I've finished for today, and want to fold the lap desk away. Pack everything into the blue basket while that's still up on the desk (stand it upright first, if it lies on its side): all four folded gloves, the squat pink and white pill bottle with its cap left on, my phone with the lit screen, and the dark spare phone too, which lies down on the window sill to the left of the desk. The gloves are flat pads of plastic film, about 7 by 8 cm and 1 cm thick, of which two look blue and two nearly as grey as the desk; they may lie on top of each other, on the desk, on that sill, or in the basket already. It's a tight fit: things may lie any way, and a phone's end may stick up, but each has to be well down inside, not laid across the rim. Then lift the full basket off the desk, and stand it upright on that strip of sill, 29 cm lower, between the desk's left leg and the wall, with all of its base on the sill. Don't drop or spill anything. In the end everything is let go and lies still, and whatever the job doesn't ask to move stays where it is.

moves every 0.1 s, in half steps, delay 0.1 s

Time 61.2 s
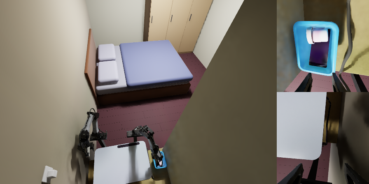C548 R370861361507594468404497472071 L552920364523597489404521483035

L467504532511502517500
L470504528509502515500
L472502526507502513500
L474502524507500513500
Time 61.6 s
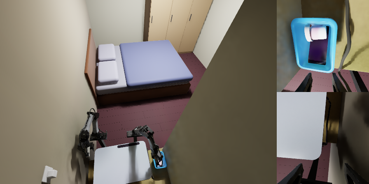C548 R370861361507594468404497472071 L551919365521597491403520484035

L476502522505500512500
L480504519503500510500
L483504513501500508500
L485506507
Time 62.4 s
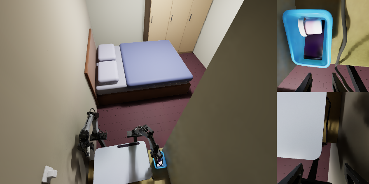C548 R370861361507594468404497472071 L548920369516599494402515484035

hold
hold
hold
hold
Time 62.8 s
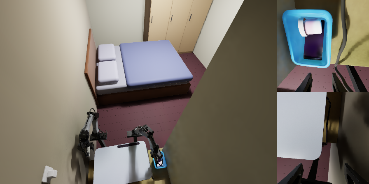C548 R370861361507594468404497472071 L548920369516599494402515484035

hold
hold
hold
hold
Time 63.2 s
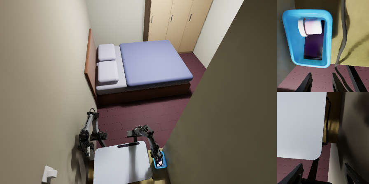C548 R370861361507594468404497472071 L548920369516599494402515484035

hold
hold
hold
hold
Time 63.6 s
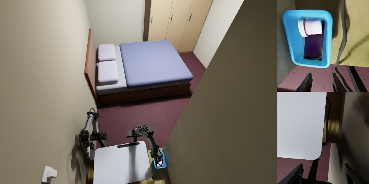C548 R370861361507594468404497472071 L548920368516598494402515484035

done
